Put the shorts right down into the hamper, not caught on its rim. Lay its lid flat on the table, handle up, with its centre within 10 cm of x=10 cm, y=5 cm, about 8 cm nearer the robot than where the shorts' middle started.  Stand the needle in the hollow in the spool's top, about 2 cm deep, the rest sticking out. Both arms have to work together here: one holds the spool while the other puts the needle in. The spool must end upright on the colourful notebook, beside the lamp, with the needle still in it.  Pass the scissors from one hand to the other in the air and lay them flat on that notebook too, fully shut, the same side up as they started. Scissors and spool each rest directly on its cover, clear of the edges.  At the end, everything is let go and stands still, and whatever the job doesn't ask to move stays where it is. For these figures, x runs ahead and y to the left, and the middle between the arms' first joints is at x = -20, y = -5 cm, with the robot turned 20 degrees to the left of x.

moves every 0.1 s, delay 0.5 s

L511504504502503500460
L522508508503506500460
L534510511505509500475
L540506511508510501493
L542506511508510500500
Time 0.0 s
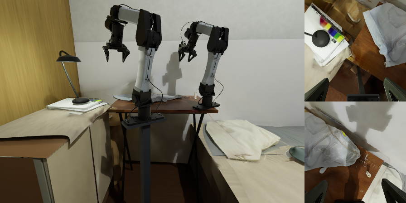C514 R563489538475588541587501550093 L446492467478590538586500550092

L542507511508509499500
L541509512508509499500
L540510512508509499500
L527505506505505499500
L527505506505505499500
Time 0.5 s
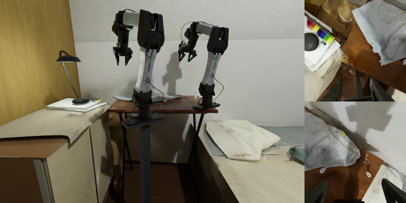C514 R563489538475588541587501550093 L458498472483588544592498539047

L530506509506506500500
L537509511507508500500
L525505506505505499500
L524505506505504499500
L528506509507506500500
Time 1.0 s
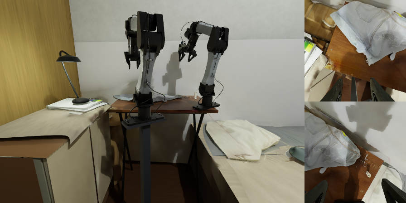C514 R563489538475588541587501550093 L473503477491585552597494525047

L537509510507508500500
L524506505505505500500
L523506506505504500500
L527506509506506500500
L536509510507509499500
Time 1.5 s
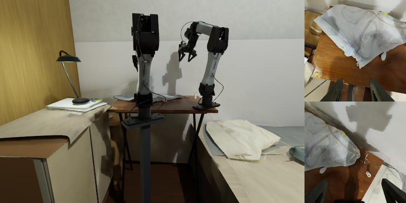C514 R563489538475588541587501550092 L486507482499581559599492512047

L524506506505505499500
L524507506504505500500
L528508510505506500500
L535512512505509500500
L523512507502505501500
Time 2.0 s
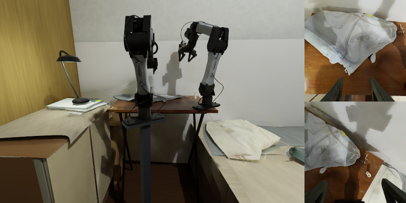C514 R563489538475588541587501550092 L500512487508576565600491498047

L524512507503506501500
L529510511505507500500
L536514512505509500500
L524512507502506501500
L524512506502506501500
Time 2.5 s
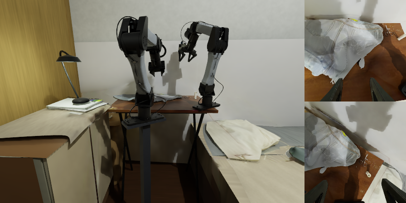C514 R563489538475588541587501550092 L513516490516572567599491486047

L529510510505507500500
L537514512505510500500
L525514506502507502500
L525513506503508502500
L530511509506509501500
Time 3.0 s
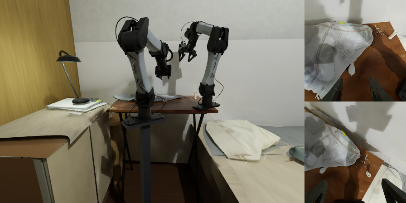C514 R563489538475588541587501550092 L525520495524567570597491476047

L537514511506511502500
L526515505502509503500
L526513506503509503500
L532509510506510501500
L541513511506513501500
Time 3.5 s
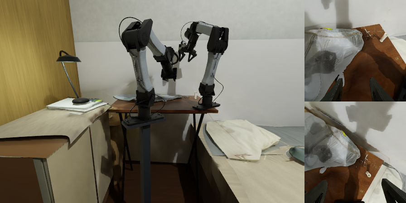C514 R563489538475588541587501550092 L538524500533561572593491465047

L529510506504510502500
L530506509504510501500
L536501515506510499500
L544505518506512499500
L534501512505510499500
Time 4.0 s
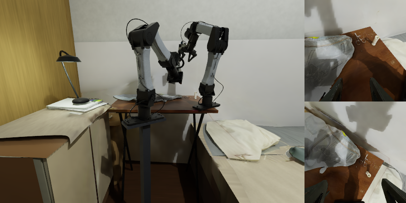C514 R563489538475588541587501550092 L550531504540558571589495454047

L533501515505509498500
L535500520506508497500
L541506524506509498500
L531504515504508499500
L529504517504507499500
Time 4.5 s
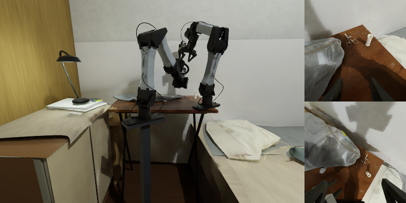C514 R563489538475588541587501550092 L561540508545558568584498446047

L528501520504505498500
L529503522504505498500
L526505517503504498500
L522500513503504498500
L521497512503504498500
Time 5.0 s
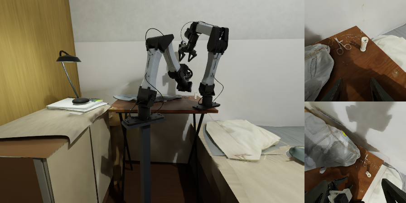C514 R563489538475588541587501550092 L571546516549555567581499441047

L519494512503504498500
L518495511503504498500
L516496509503504498500
L516497508503503498500
L516496509503503498500
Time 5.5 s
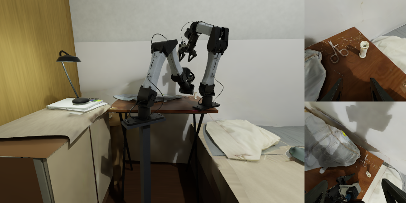C514 R563489538475588541587501550092 L576551521550555567580500440047

L516495509503503498500
L514494508503503498500
L513492506503503498500
L512491504503503498500
L511490504503503498500
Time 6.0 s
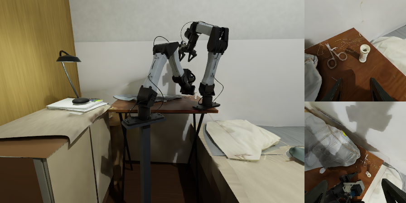C514 R563489538475588541587501550092 L578554524550555567580500440047

L511491504503503498500
L511490504503503498500
L510493502502503498500
L506496500
L503500500
